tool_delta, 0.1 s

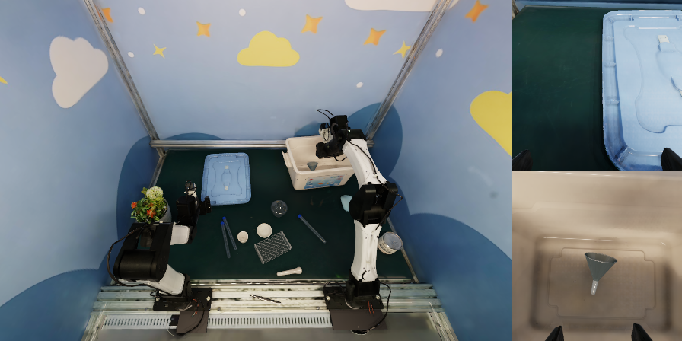R 313 691 674, -7 85 52, 98 -3 17, 47. L -267 814 499, -10 48 87, 99 1 11, 96. Camera 884, 0 77 64, 100 0 0

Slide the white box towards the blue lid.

R491504463502496453501 L500500500
